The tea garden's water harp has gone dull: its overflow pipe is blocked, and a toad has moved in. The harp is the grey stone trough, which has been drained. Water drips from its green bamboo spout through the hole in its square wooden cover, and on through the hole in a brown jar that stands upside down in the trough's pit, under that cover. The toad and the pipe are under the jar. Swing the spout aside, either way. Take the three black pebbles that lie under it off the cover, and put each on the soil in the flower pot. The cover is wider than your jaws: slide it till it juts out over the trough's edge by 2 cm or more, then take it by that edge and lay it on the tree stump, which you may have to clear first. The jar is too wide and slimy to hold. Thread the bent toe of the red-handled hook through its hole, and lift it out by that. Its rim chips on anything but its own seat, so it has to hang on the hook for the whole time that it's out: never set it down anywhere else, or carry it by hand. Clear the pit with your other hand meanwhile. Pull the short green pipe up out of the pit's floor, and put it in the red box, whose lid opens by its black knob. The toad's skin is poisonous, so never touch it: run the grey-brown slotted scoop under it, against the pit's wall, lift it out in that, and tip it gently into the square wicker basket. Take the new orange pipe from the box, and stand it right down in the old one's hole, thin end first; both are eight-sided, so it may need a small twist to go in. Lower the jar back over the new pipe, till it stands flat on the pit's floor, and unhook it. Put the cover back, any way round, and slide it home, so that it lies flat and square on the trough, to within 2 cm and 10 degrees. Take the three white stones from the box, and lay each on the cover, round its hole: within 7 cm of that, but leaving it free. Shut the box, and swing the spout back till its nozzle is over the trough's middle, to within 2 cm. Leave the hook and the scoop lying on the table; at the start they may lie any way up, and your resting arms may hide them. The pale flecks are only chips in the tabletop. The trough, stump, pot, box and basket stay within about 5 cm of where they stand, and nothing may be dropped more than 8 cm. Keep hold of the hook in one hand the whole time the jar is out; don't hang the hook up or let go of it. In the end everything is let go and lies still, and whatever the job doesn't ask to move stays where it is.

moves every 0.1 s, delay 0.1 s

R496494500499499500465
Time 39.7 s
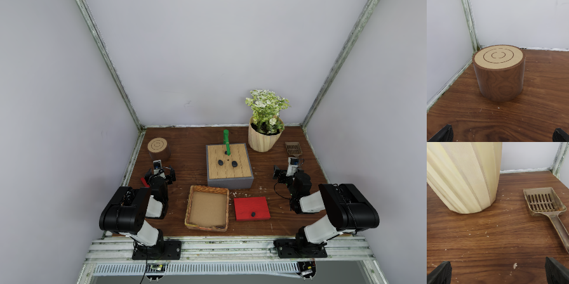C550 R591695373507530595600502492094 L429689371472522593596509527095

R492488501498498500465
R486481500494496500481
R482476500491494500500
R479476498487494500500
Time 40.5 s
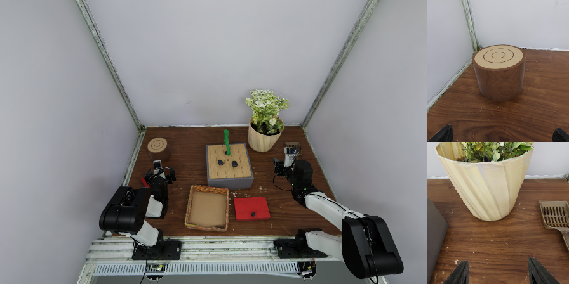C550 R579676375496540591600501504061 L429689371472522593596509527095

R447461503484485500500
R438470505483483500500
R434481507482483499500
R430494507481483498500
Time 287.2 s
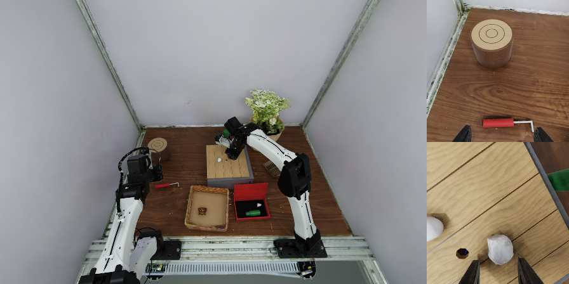C550 R523682383487595528548481585039 L430667358490565575599500513060

R529479443508449476500
R529487442505448475500
R530490443502448475500
R532491443501448475500
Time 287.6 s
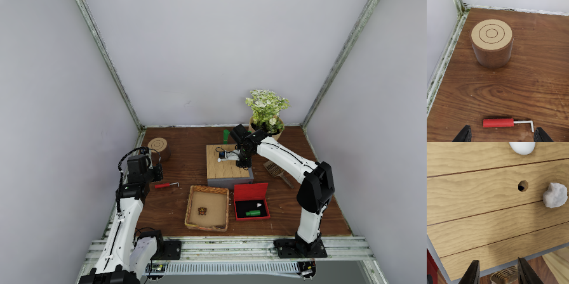C550 R533677366494596529500471596039 L430667358490565575599500513060

R533490443500448475500
R534490443499448476500
R534491444497448476500
R534493444496448476500
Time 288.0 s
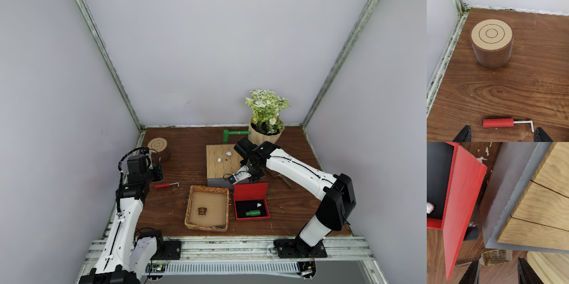C550 R544676348503596527444480580039 L430667358490565575599500513060

R530496448496450477500
R527497452497452479500
R522508463498463485500
R518519472498474489500
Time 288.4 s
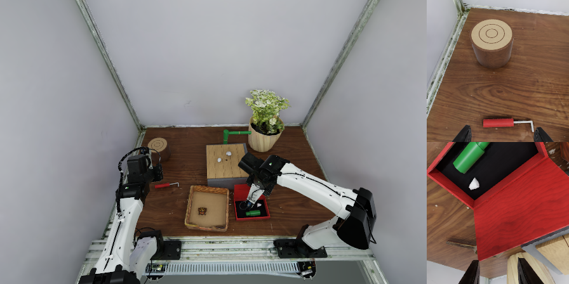C550 R551677334509596527412495547039 L430667358490565575599500513060

R510532486500486494500
R501538499502492499500
R498541504503495501500
R498542505502497501500
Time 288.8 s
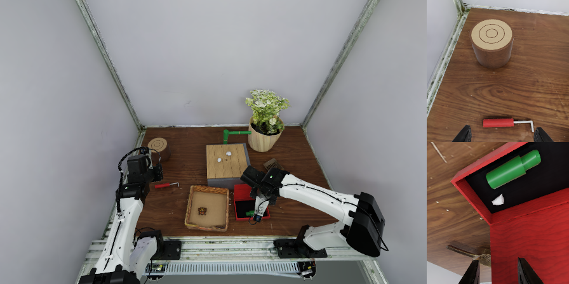C550 R555689330512596525407502538039 L430667358490565575599500513060

R499538503501497500500
R500534502
R499523502
R499517502
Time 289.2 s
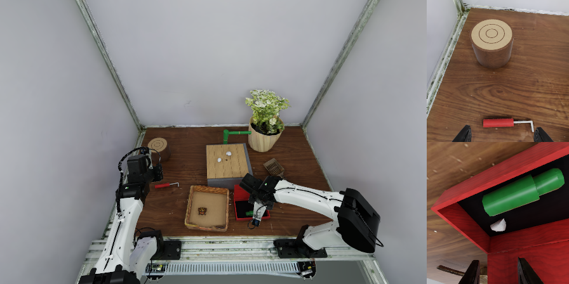C550 R555700330513596525407503537039 L430667358490565575599500513060

R498509502
R500504501
hold
R503501498499498498500
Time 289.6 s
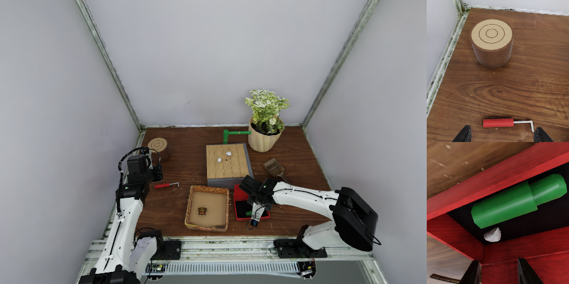C550 R554704331510596527407500537039 L430667358490565575599500513060

R504501497499498497500
R504501497499498497500
R504500497499498498500
R504499497
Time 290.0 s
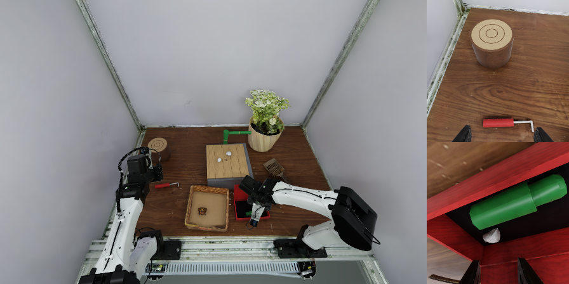C550 R554704331511596526407500537039 L430667358490565575599500513060

R504499498
R504499497
R504499497
R503499497
R504499497
R506503498500498498500
R507507499
R508513499501499498500
R507516499
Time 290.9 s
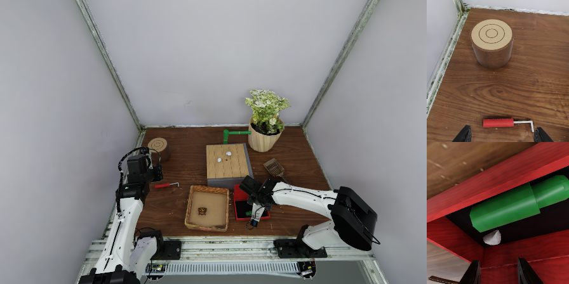C550 R555706331511596527407500537039 L430667358490565575599500513060

R505517499
R503516500
R502512500
R502509500
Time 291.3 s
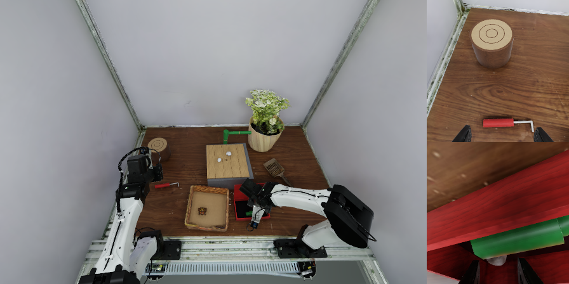C550 R555711331511596527407501537039 L430667358490565575599500513060

R503505500
R503502499
R504501498
R505501497499498497500
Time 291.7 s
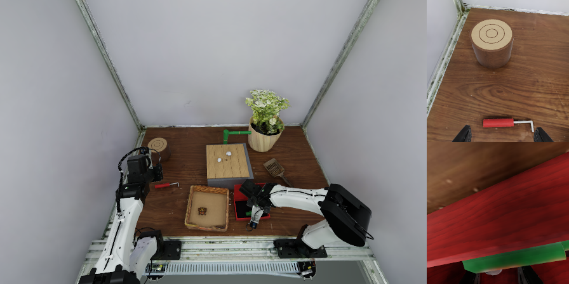C550 R555712332510595528407499537039 L430667358490565575599500513060

R505501497499498497500
R505501497499498497500
R505500497499498497500
R505500497499498497500
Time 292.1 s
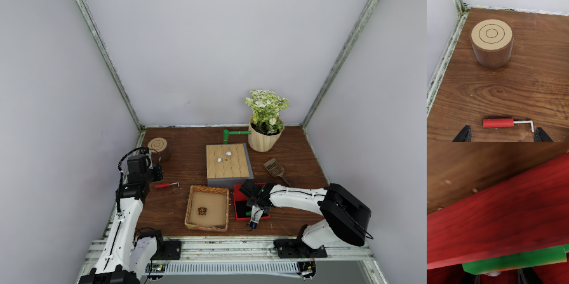C550 R555712332511595528407500537039 L430667358490565575599500513060

R505500497499498497500
R505500497499498497500
R505500497499498498500
R505500497
R504500497
R504500497499499498470
R504500497499500498470
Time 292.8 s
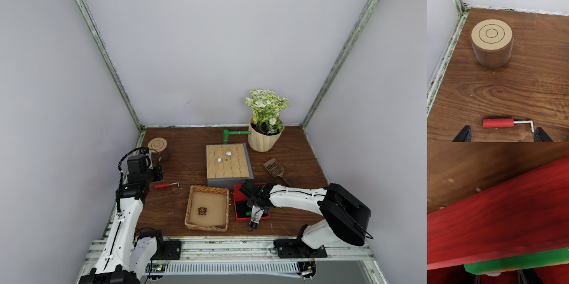C550 R555712332511595528407500536033 L430667358490565575599500513060

R504500497499500498483
R504500497499500498490
R504500497499500499490
R504500497499500499490
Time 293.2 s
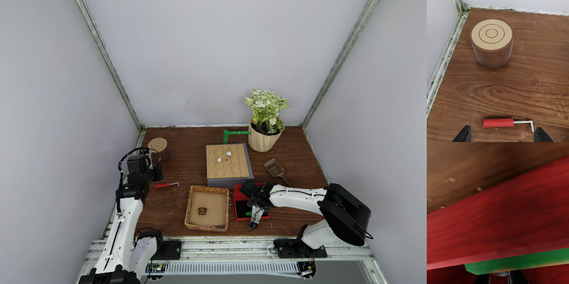C550 R555712332511595528407501536020 L430667358490565575599500513060

R510488491496501496490
R517476484494503493490
R517451482495513498490
R513431484498522505490
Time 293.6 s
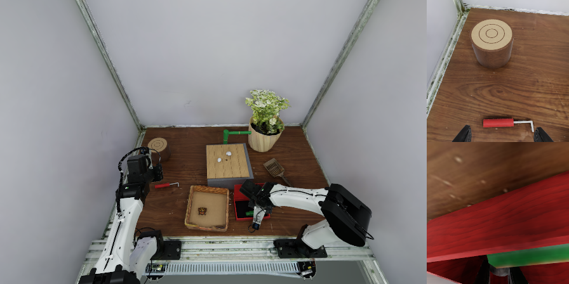C550 R558708329517596524408507538020 L430667358490565575599500513060

R504418490502532513490
R499417493503537518490
R490435503502544522490
R482452512502549526490
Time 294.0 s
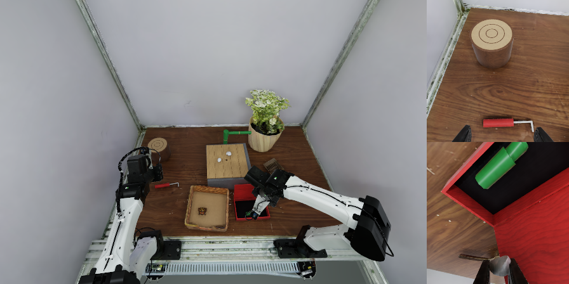C550 R556685331509596528421489561020 L430667358490565575599500513060

R476470520501552528490
R470479525500552528490
R464484534499552530490
R457485542499552532490
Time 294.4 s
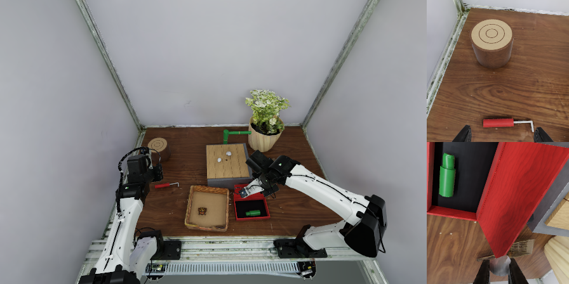C550 R551675337500596528464474589020 L430667358490565575599500513060

R454487548499551532490
R452489549498550532490
R448491554498545529490
R446491559497540527490
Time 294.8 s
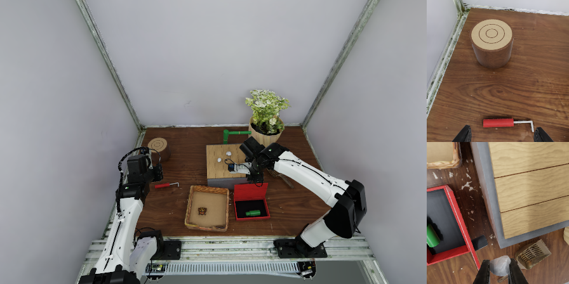C550 R538675352491596528523475594020 L430667358490565575599500513060

R447496560497532522490
R452502556497525518490
R467510535496515511490
R480514518496508506490
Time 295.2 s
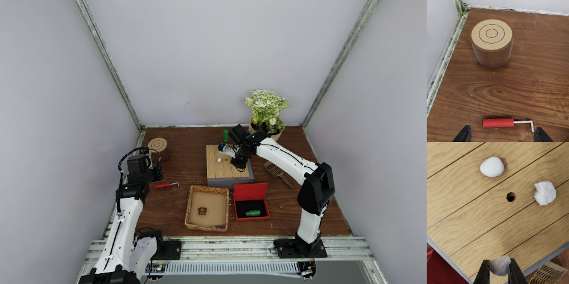C550 R524678369486595527550483585020 L430667358490565575599500513060

R490513506496504503490
R492508505497502502490
R492505504498501502490
R492502504499501503490
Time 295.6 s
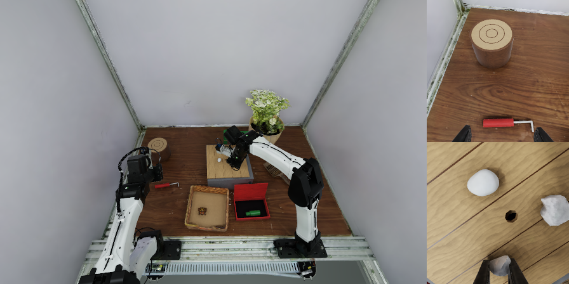C550 R523684370489597522552486584020 L430667358490565575599500513060

R493499504500501504490
R493499503500501504490
R493499503500501504490
R493499503500501504490
R493499503500501504490
R493499503500501504490
R493499503500501503490
R494499503
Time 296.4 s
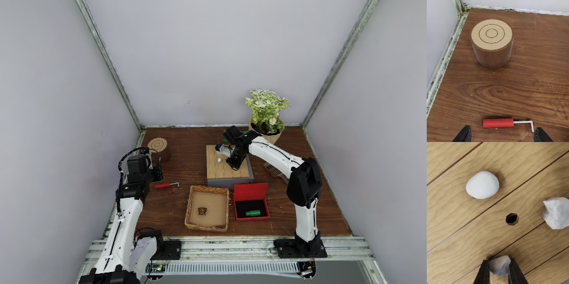C550 R523684370488597522553487584020 L430667358490565575599500513060

R495499503
R496499502
R496499502
R497499502
R497499502
R497499502
R497499502
R497499502
R497499502
R497499502
R497499502
R497499502
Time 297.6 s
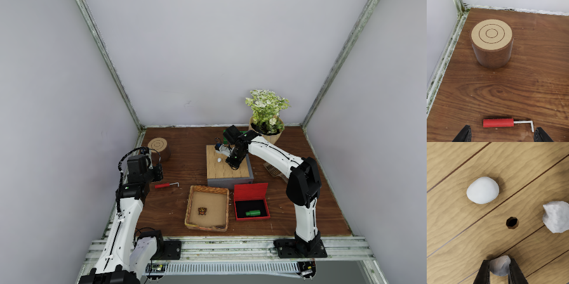C550 R522684370488597522554488584020 L430667358490565575599500513060

R498499502
R498499501
hold
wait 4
R500499501500500501519
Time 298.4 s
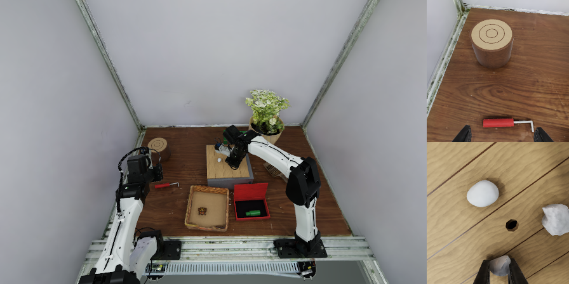C550 R522684370487597522554488584020 L430667358490565575599500513061

R500499501500500500519
R500499500500500500514
hold
R501498499
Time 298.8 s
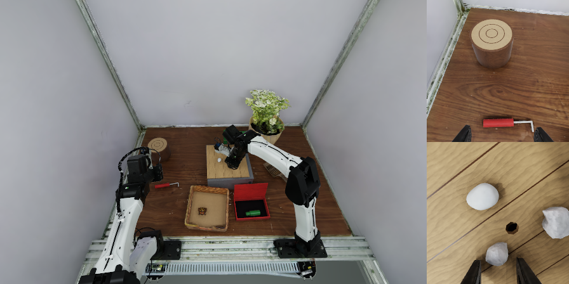C550 R521684371487597522554488584037 L430667358490565575599500513061

R501498499
R501486500503500503500
R501474500506501505500
R513465494506512507500
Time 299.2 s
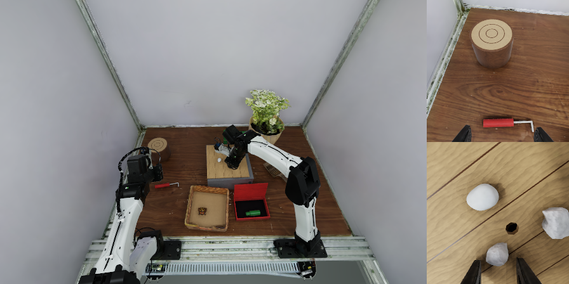C550 R521684371487597522554488584037 L430667358490565575599500513061

R526457487505523509500
R548464476499538507500
R563477471494548505500
R571493467490552502500
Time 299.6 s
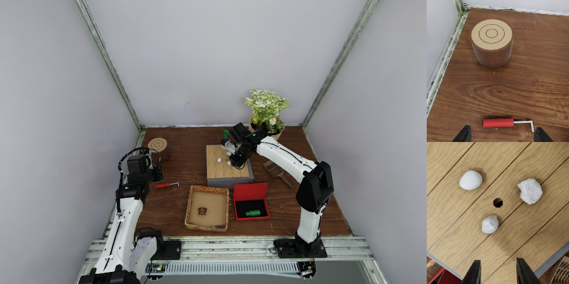C550 R530675366485595527576493565037 L430667358490565575599500513061

R573502464488553500500
R567503468491550500500
R562500473495548501500
R545512479497531499500
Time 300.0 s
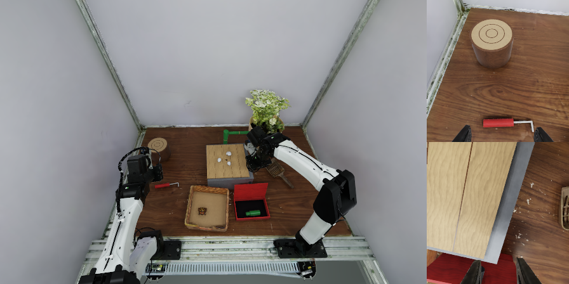C550 R547677359496598520597499526037 L430667358490565575599500513061

R530525484499516498500
R517532488499506497500
R510531494501502498500
R505519500504501499500
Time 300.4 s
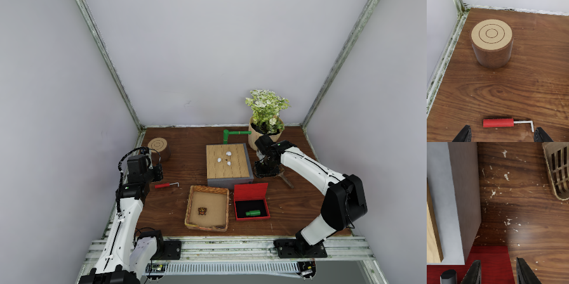C550 R556687354501599514600498507037 L430667358490565575599500513061

R504513502504501499500
R505505502504501499500
R505501500503500499500
R506500498
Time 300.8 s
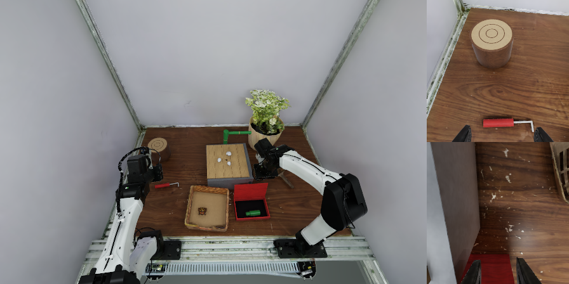C550 R555690355500599517600499507037 L430667358490565575599500513061

R507500496
R507500495
R508500495
R508500495
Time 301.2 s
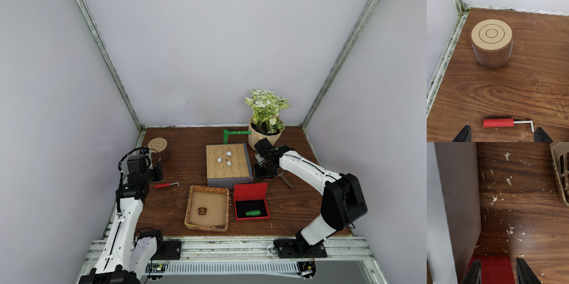C550 R555690355500598517600499507037 L430667358490565575599500513061

R508500495
R508500495
R508500495
R507499496
R504496497
R503496498
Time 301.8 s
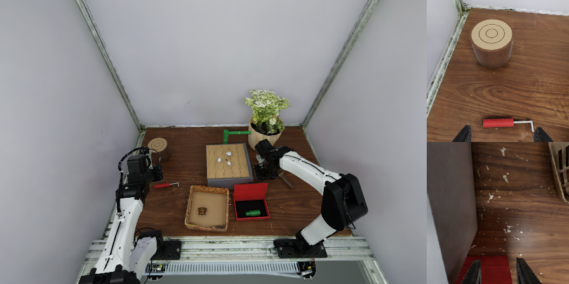C550 R556692354501599517600498506037 L430667358490565575599500513061

R502497499
R502497498
R502497499
R501497499
R501497499
R502497499
R501497499
R501497499
R502497499
R502497499
R499495489501500499487
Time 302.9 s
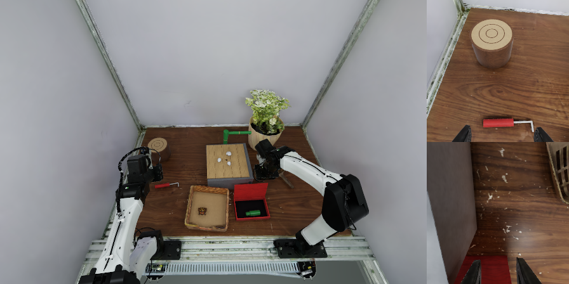C550 R557691354501599517600498506037 L430667358490565575599500513061

R497493480500500499487
R496490468500500499492
R494488460
R496492455
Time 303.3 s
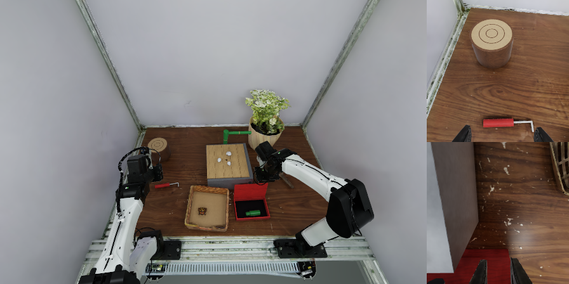C550 R556689348501598519600498507025 L430667358490565575599500513061

R498495453499503499500
R499503452498503499500
R500509453497503499500
R500516456498503499500
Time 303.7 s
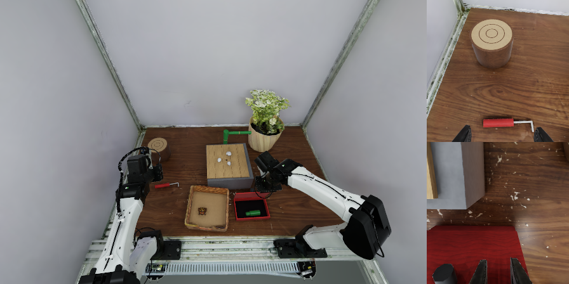C550 R554688334500598521600498508025 L430667358490565575599500513061

R500521460498503499500
R500527466
R499531472499502500500
R499529481
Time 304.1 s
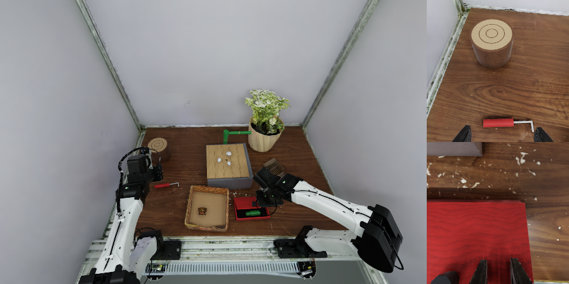C550 R555697322502598518600497508025 L430667358490565575599500513061

R499525489
R497520496
R496519499
R496519500
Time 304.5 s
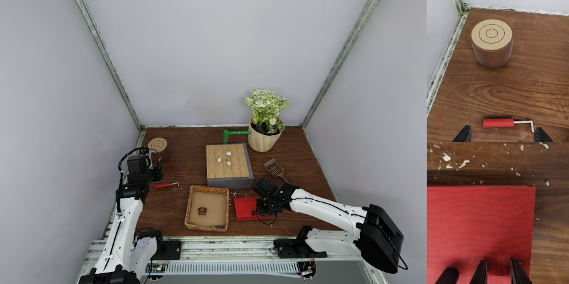C550 R556704318502599517600497507025 L430667358490565575599500513061

R497520500
R500500497500500498500
R503486494498500497500
R501472496499500499500
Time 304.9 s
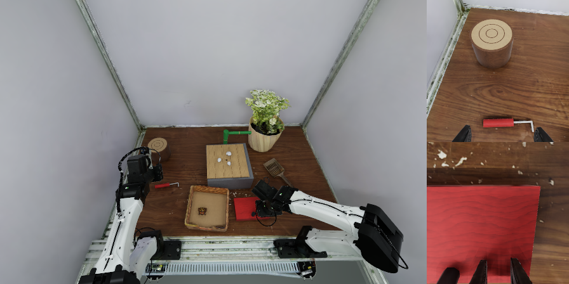C550 R556706318502598518600497506025 L430667358490565575599500513061

R497458500
R496459500501500501500
R500468497
R504484493
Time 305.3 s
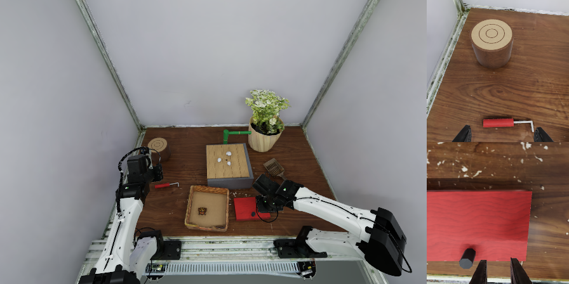C550 R554694320500598520600499506025 L430667358490565575599500513061

R505491493498500498500
R502494495
R500494497
R499495498
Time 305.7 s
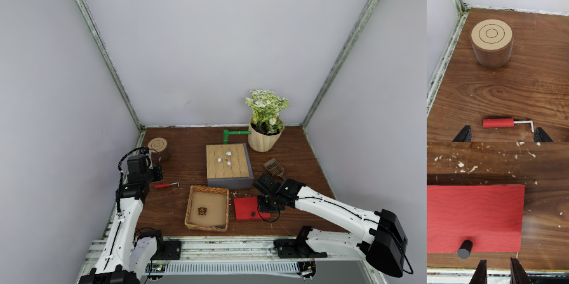C550 R555693318502598518600497506025 L430667358490565575599500513061

R498495499
R498495499
R498495499
R498495499
R498495499
R498495499
R498496500
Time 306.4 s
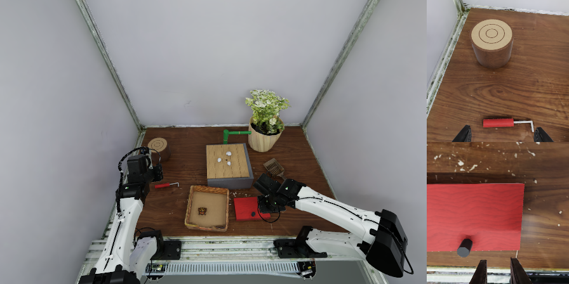C550 R555693318502598518600497506025 L430667358490565575599500513061

R500498500
hold
hold
R499486508501495500535
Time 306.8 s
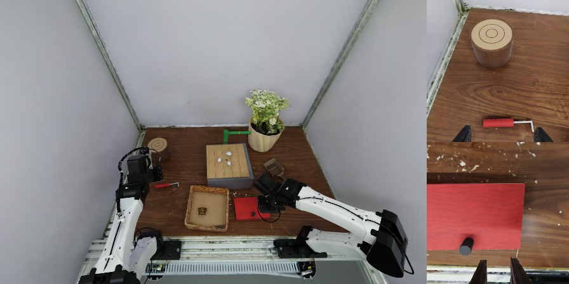C550 R555692318502598518600497506025 L430667358490565575599500513061

R497474516502490500535
R490467543507485502520
R486470565511481503500
R487478575512478501500
